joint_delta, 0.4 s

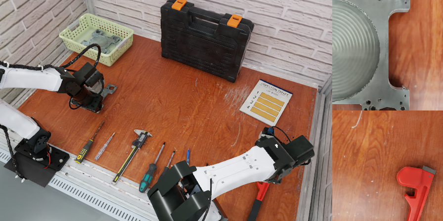R joints -44 60 47 -60 -19 -47, 197 -397 121, 41 8 -91, 18 -98 0, 55. L joints -20 74 34 -30 -8 -22, 248 240 25, 35 2 -94, 5 -100 -1, 41. Camera -236 -295 882, 55 25 -80, 42 -91 0

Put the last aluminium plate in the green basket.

R500500500500500500501 L567432720254525581459
